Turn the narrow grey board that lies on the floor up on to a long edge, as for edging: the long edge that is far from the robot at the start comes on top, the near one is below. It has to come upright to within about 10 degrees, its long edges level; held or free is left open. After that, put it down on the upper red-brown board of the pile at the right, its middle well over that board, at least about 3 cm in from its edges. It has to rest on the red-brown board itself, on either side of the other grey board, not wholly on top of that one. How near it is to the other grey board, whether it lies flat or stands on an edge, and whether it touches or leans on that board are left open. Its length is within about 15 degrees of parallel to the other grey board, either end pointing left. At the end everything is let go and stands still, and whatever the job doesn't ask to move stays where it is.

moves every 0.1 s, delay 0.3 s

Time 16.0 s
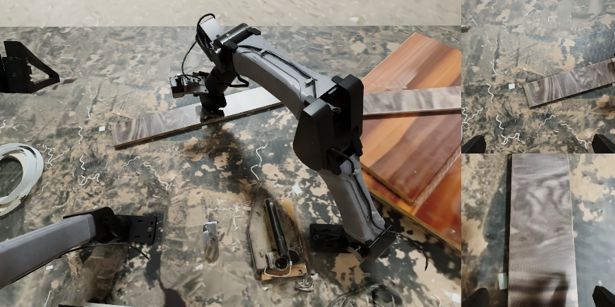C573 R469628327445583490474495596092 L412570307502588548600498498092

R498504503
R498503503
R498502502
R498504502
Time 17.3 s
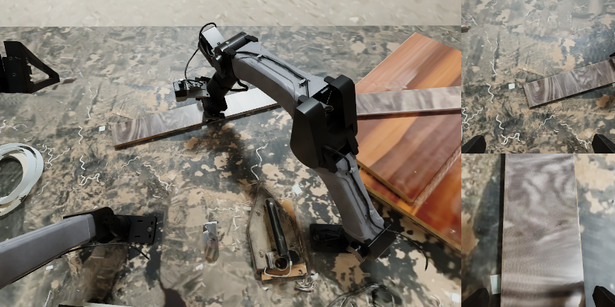C573 R469634327446583488474497597092 L412570307502588548600498498092

R499513501
R498512501
R498512501
R498512502
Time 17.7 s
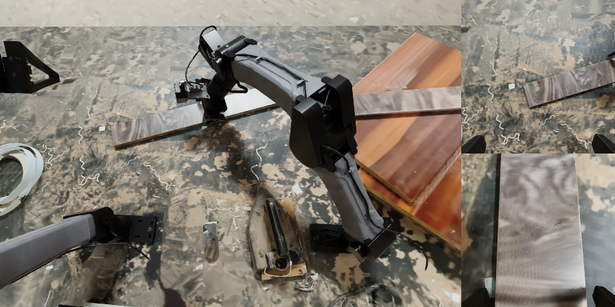C573 R469637328446583489474496597092 L412570307502588548600498498092

R498512502
R498513501
R499516501
R500517501
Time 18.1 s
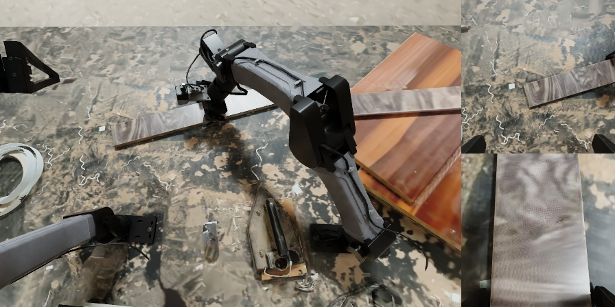C573 R469638328445583489474496597092 L412570307502588548600498498092

R500500500500500500500
R500500500500500500500
hold
hold
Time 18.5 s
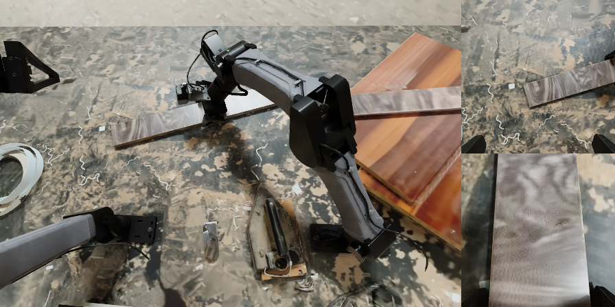C573 R468638328443581488474496597092 L412570307502588548600498498092

R500501500501500500495
R500501500501500500495
R500501500500500499495
R500501500501500499495
R500501500501500499495
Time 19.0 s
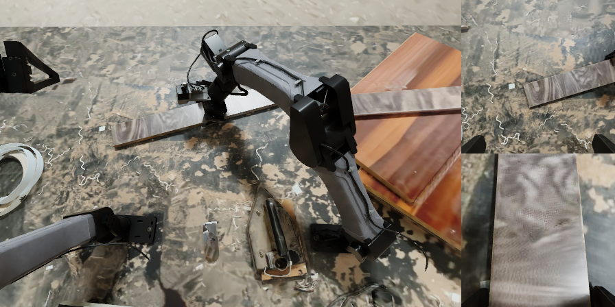C573 R468638328443581488474497597088 L412570307502588548600498498092

R500501501501500499495
R500501500501500499495
R500501500501500499495
R500501501501500499495
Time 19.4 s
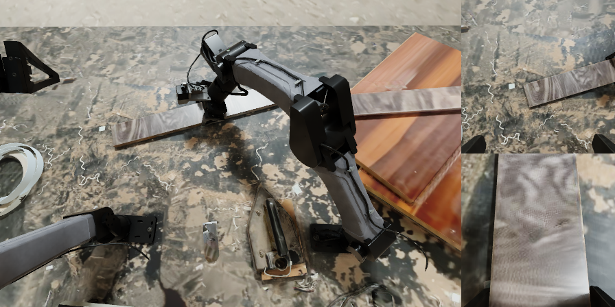C573 R468638328443581488474497597082 L412570307502588548600498498092

R500501500501500499495
R500501501501500499495
R500501501501500499495
R500501501501500499495
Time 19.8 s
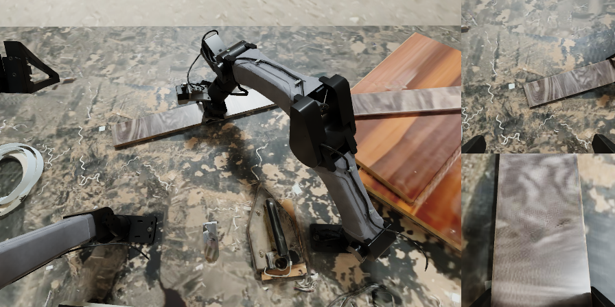C573 R468638327443581487474497597076 L412570307502588548600498498092

R500501501501500499508
hold
hold
hold
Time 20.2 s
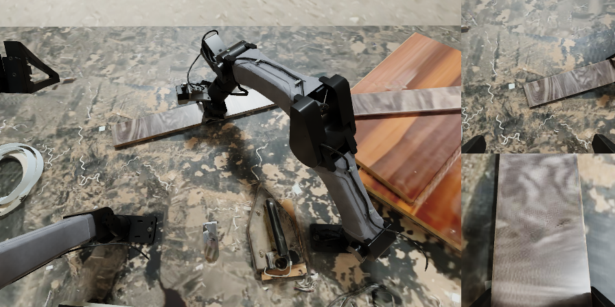C573 R468638327443581487474497597076 L412570307502588548600498498092

R503501499503501494500
R508501496504501488500
R514501491505502482500
R521501488506503478500
R520501488505503481500
R525501485505503478500
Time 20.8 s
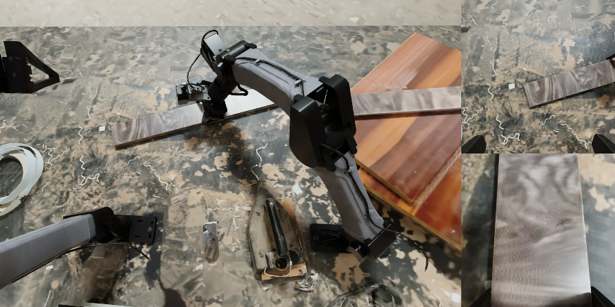C573 R469638327445582488474497597076 L412570307502588548600498498092

R528502482504503477500
R529502482504503477500
R529502482503502477500
R529502482503502478500
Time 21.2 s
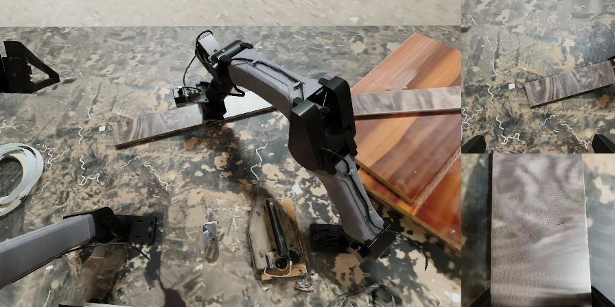C573 R470639327453588493476495597076 L412570307502588548600498498092

R529501482503501478500
R530501482503501478500
R529501483502501480500
R529501483501501480500
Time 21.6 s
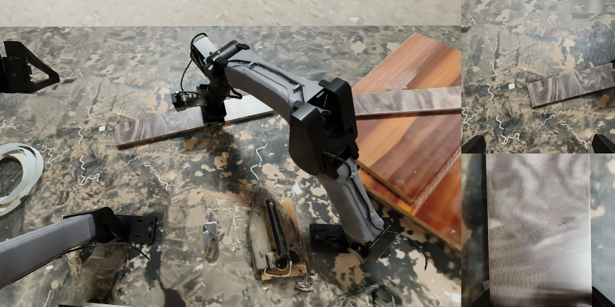C573 R472639325462592497478494597076 L412570307502588548600498498092

R528501483501501481500
R527501484501500482500
R525501485500500484500
R524501486500500485500
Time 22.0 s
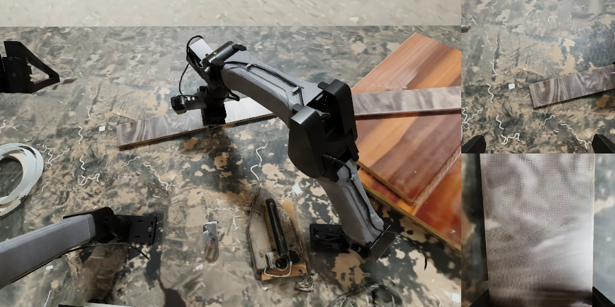C573 R474639324469595499479494598076 L412570307502588548600498498092

R524501486500499486500
R523500487500499486500
R522500487500499487500
R522501487500499487500
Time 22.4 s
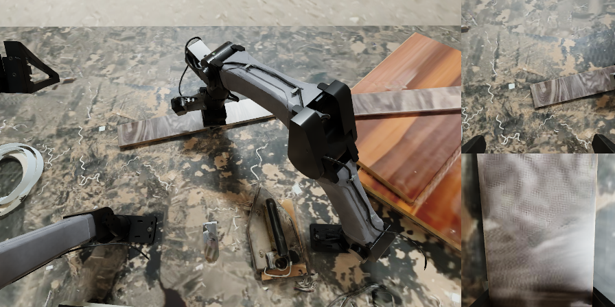C573 R475639323472596500480494598076 L412570307502588548600498498092

R521500487500499487500
R521500487500499487500
R516502491500499488514
R512503495500499488513
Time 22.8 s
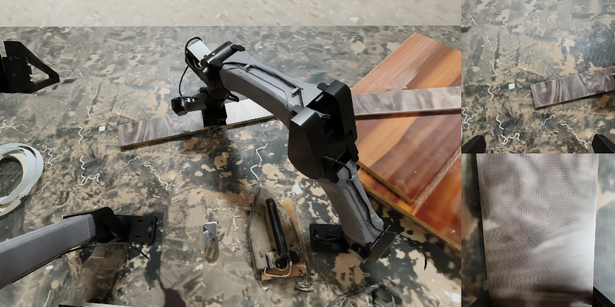C573 R475639323472596500480494598076 L412570307502588548600498498092

R506504497500499490507
R500506499500499493500
R501508495499498494500
R502511494500498495500
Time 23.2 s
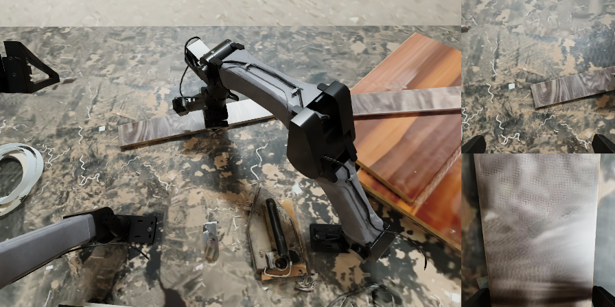C573 R477639324477597500480495598088 L412570307502588548600498498092

R503512493500498495500
R502515493500498495500
R502518493500498495500
R502518493500498495500
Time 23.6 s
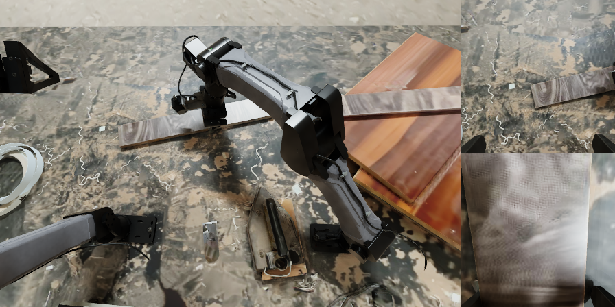C573 R476640325478598500480496598088 L412570307502588548600498498092

R503518492500498495500
R503518492500498495500
R503518492500498495500
R503518492500498495500
R504518492500498495500
R503518492500498495500
R503517492500498495500
R504517492500498495500
R502512495500498496460
R500507497499498498460
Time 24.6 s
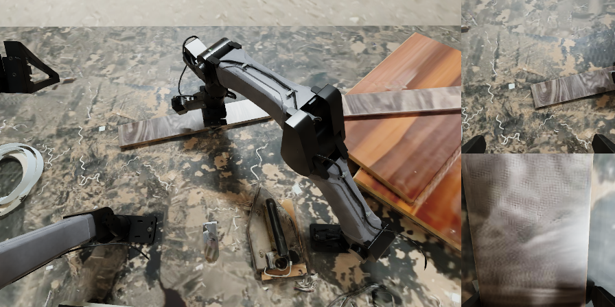C573 R476640325478598500480496598088 L412570307502588548600498498092

R500505500500499498460
R500503500501499497460
R501503499501499497460
R501503500502499498490
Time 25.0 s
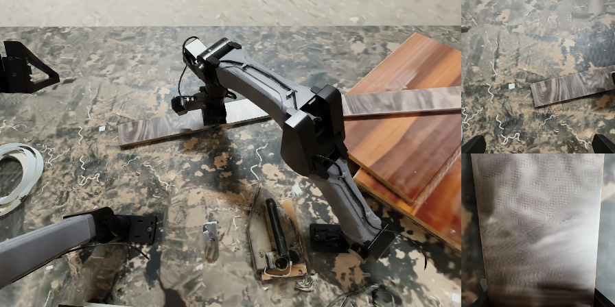C573 R476640324478597498480497598076 L412570307502588548600498498092

R501503501502499498490
R501503500502499498490
R501503499502499498490
R500503500502499498490
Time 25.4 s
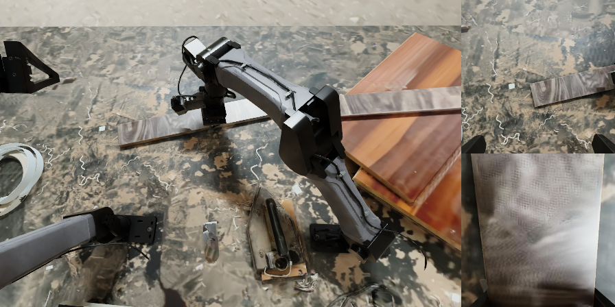C573 R476640324478597498480498598076 L412570307502588548600498498092

R501503500502499498490
R501503499501499497490
R501503500502499498490
R500503500502499498490
R501504500502499498490
R501503499502499498490
R501504499502499498490
R502504499502499497490
R502504499502499497490
R502504499502499497490
R502504500502499498490
R502504500502499498490
R502503499502499498490
R502504500502499497490
R501496499501499498490
R501489499
R499479501510500500490
R499470501517501502490
R498461501527502504490
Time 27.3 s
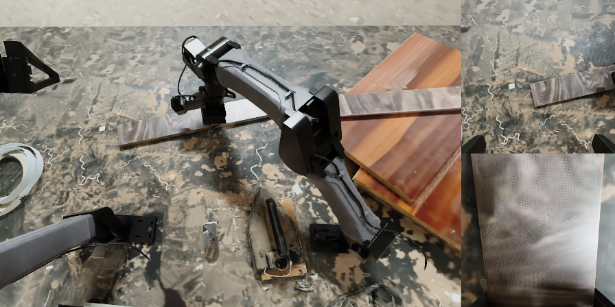C573 R476640324478598497480498598076 L412570307502588548600498498092

R493453505536503506490
R487444512545505507490
R484436518552506508490
R483432523556507509490
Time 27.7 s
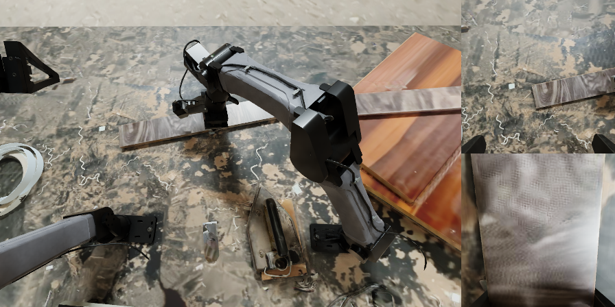C573 R478639320477597508481488597076 L412570307502588548600498498092

R484429528558509510490
R486429530558510511490
R488427532558510511490
R492426532557509511490
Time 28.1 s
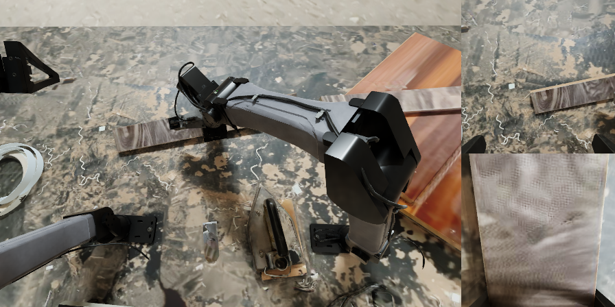C573 R476634318476587542482453587076 L412570307502588548600498498092

R494424531555508511490
R496424528552508511490
R498424525549507511490
R499428522547507511490
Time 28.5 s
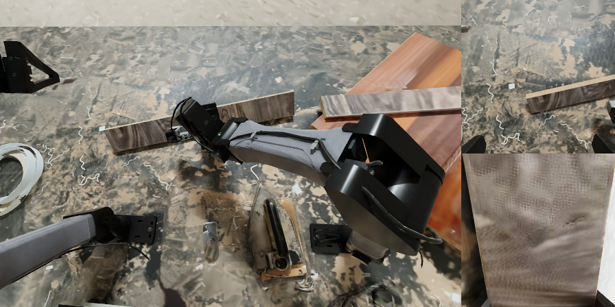C573 R473632319474568568484427567076 L412570307502588548600498498092

R499434520544507512490
R499443516542507513490
R500449512539507512490
R503451508534507511490
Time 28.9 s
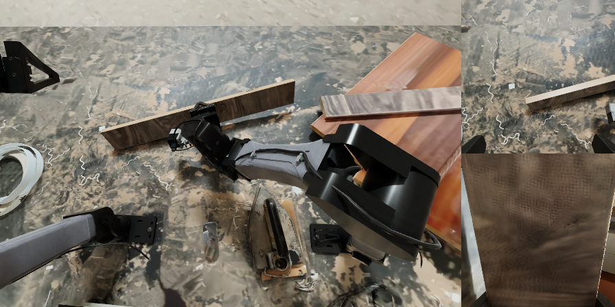C573 R472627323470538588485408535076 L412570307502588548600498498092

R505452505529507510490
R508460503523506506490
R508469502518506504490
R508476501514506502490
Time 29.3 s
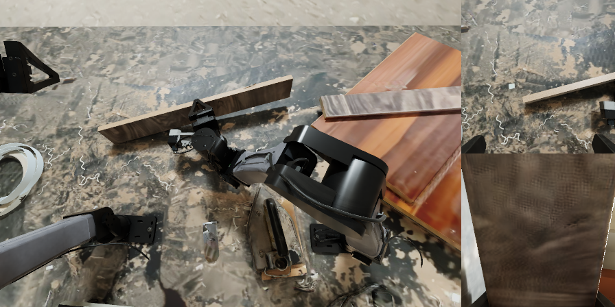C573 R470626326468515594490401512076 L412570307502588548600498498092

R509482500512506500490
R508485500511506499490
R508488500510506497490
R508492500508506497490
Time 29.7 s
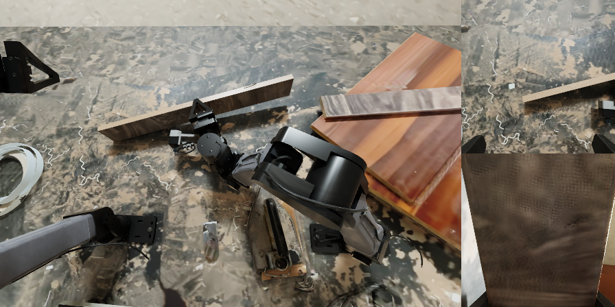C573 R470626326468507595492400505076 L412570307502588548600498498092

R508497501507505497490
R508498501505505497490
R507498501504505497490
R506499501503505498490
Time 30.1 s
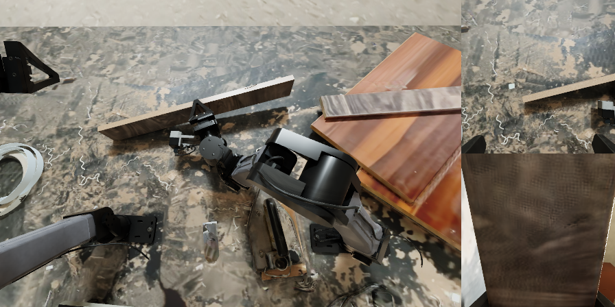C573 R470625326469503595492400500076 L412570307502588548600498498092

R507499501503505498490
R507499501503505497490
R506499501502504498490
R506500501502504498490
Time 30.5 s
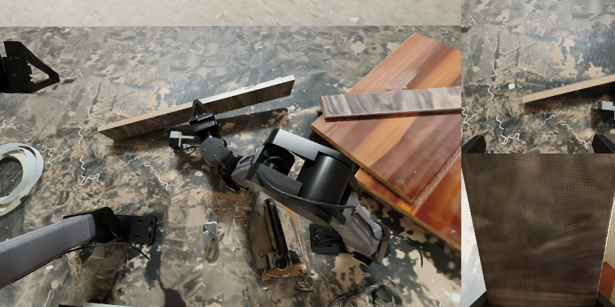C573 R470624326469501595492400498076 L412570307502588548600498498092

R506499501502504498490
R507488500502504497490
R509476500501504497490
R515463498494505496490
R522450497487507495490
R532440494483507494490
R539437494482508496490
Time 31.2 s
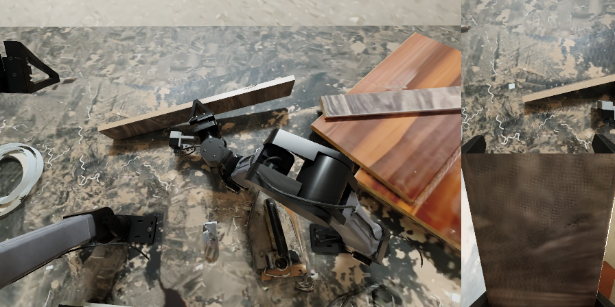C573 R471624325469502595491400500076 L412570307502588548600498498092

R550442493480509500490
R556445493479510504490
R564448491477511507490
R568449488476512508490
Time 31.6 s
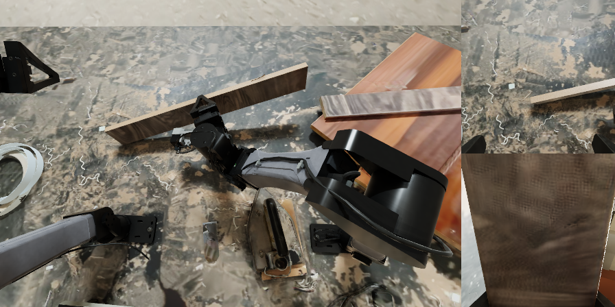C573 R478617323475527593476405521076 L412570307502588548600498498092

R575451485473512509490
R579451484471513508490
R583454482470513509490
R585458479469512508490
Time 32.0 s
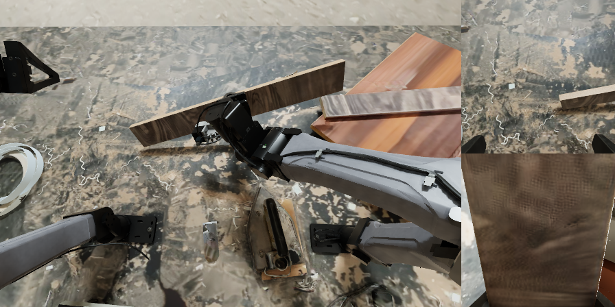C573 R499614319487557581472419552076 L412570307502588548600498498092

R586467474469510507490
R585474470468507505490
R582479468470504505490
R580482467471501504490
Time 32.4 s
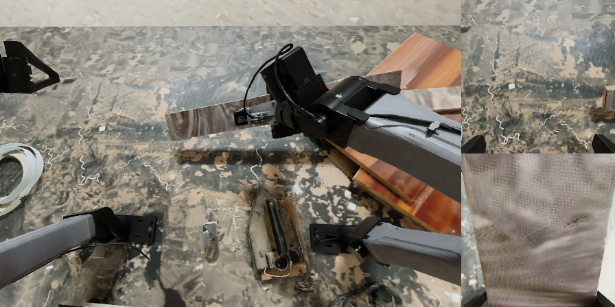C573 R529610315499584554485446583076 L412570307502588548600498498092

R578489468472500504490
R577496468471498503490
R577503468473498503490
R578505466475497503490
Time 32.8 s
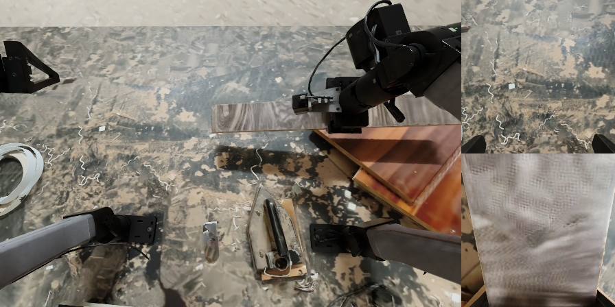C573 R564608308503598517501483598076 L412570307502588548600498498092

R567507468483495503490
R557508472490493502490
R535506477495491501490
R519507482497491500490
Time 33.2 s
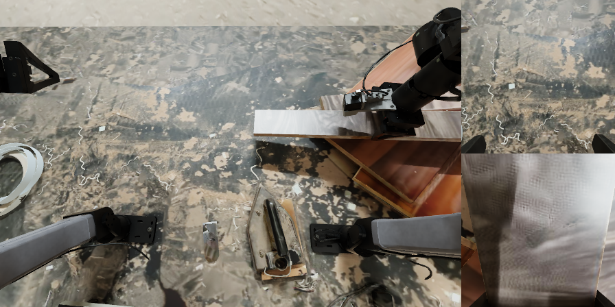C573 R592615302500600491510509599076 L412570307502588548600498498092

R506509487498493500490
R501510490499494500490
R499508493499496499490
R500506493499497499490
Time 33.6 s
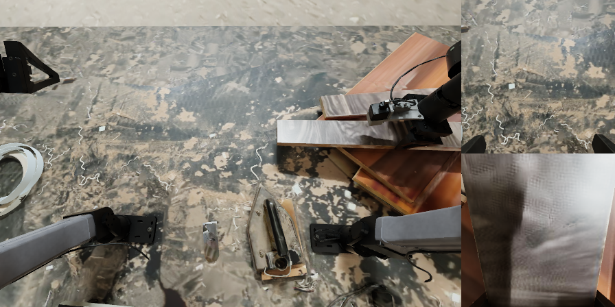C573 R601619298499599488507512599076 L412570307502588548600498498092

R500504493
R499504493
R499503492
R499503492
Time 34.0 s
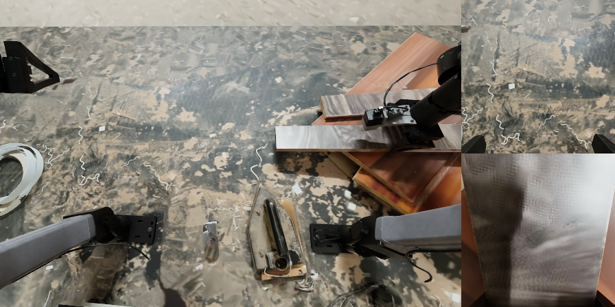C573 R601624298499599488504512599076 L412570307502588548600498498092

R499501491
R499499491
R499497491
R500497491
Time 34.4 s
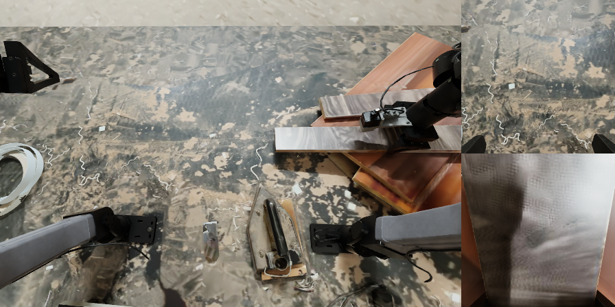C573 R601626298499599488504512599076 L412570307502588548600498498092

R500497491
R500497491
R500497491
R500497491
R499497491
R499497491
R499497491
R499497491
R499497491
R499497492
